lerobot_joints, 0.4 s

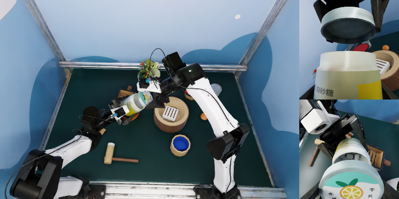R joints 31 117 131 -77 -41 -63, 338 26 298, -3 74 -67, 97 17 15, 82. L joints -16 79 30 51 39 31, 336 95 236, 57 -82 1, -69 -49 -53, 82. Camera -80 7 901, 56 1 -83, 3 -100 1
{"right_j1.pos": 30.7, "right_j2.pos": 116.5, "right_j3.pos": 130.6, "right_j4.pos": -76.5, "right_j5.pos": -41.1, "right_j6.pos": -63.4, "right_grip.pos": 87, "left_j1.pos": -16.0, "left_j2.pos": 79.0, "left_j3.pos": 29.7, "left_j4.pos": 50.7, "left_j5.pos": 38.6, "left_j6.pos": 31.1, "left_grip.pos": 87}

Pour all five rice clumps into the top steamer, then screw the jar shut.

{"right_j1.pos": 30.7, "right_j2.pos": 116.0, "right_j3.pos": 130.2, "right_j4.pos": -75.8, "right_j5.pos": -41.3, "right_j6.pos": -63.1, "right_grip.pos": 43, "left_j1.pos": -16.0, "left_j2.pos": 78.9, "left_j3.pos": 29.7, "left_j4.pos": 50.7, "left_j5.pos": 38.6, "left_j6.pos": 31.1, "left_grip.pos": 44}
